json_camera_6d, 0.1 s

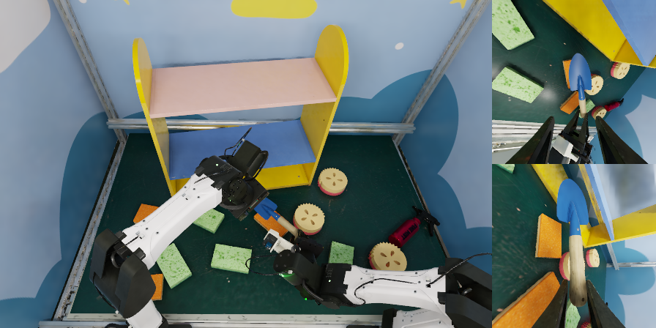R 148 206 833, -2 -43 90, 45 -81 -38, 24. L 19 110 793, 31 37 88, 71 -70 5, 56. Camera 895, 2 -62 -78
{"right": {"position": [0.148, 0.206, 0.833], "rotation": [-0.893, -0.399, -0.208, 0.450, -0.808, -0.380], "gripper": 0.024}, "left": {"position": [0.019, 0.110, 0.793], "rotation": [-0.634, -0.608, 0.478, 0.710, -0.703, 0.047], "gripper": 0.056}}

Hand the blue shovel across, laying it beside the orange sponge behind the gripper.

{"right": {"position": [0.126, 0.179, 0.814], "rotation": [-0.846, -0.437, -0.305, 0.531, -0.737, -0.417], "gripper": 0.000}, "left": {"position": [0.034, 0.108, 0.794], "rotation": [-0.634, -0.585, 0.506, 0.694, -0.718, 0.039], "gripper": 0.055}}
